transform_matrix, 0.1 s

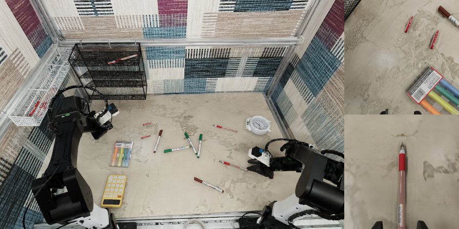R 236 -299 64, 28 69 -67, 93 -38 0, 32. L 381 328 209, 53 -35 -77, -77 -58 -27, 24. Camera -113 56 880, 63 -1 -78, -3 -100 -1
right matrix: 0.250 0.926 0.281 0.236 0.623 -0.376 0.686 -0.299 0.741 0.003 -0.671 0.064; gripper: 0.032
left matrix: 0.350 -0.770 0.534 0.381 -0.741 -0.576 -0.346 0.328 0.574 -0.274 -0.772 0.209; gripper: 0.024

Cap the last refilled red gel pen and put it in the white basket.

right matrix: 0.251 0.926 0.281 0.236 0.623 -0.376 0.686 -0.299 0.741 0.003 -0.671 0.064
left matrix: 0.272 -0.840 0.469 0.391 -0.728 -0.498 -0.470 0.306 0.629 -0.213 -0.748 0.178; gripper: 0.023
